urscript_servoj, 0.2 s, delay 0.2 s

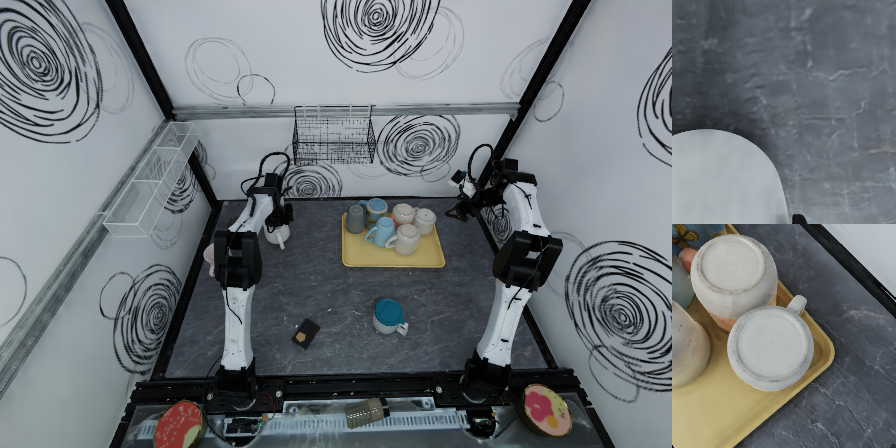R joints -18 132 132 -68 -36 -60, 527 -365 186, 46 46 -76, 75 -66 5, 94. L joints -6 137 122 -53 4 -13, 555 243 82, 38 -11 -92, 10 -98 16, 11. Camera -131 69 875, 65 -2 -76, -3 -100 0
servoj([-0.3109, 2.3074, 2.2985, -1.1866, -0.6209, -1.0511]) # right
rq_move(2) # right
servoj([-0.0968, 2.3837, 2.1280, -0.9212, 0.0732, -0.2318]) # left
rq_move(225) # left

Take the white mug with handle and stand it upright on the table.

servoj([-0.2940, 2.3375, 2.2548, -1.1733, -0.6214, -1.0354]) # right
rq_move(0) # right
servoj([-0.1003, 2.4048, 2.1180, -0.9713, 0.0662, -0.2417]) # left
rq_move(255) # left
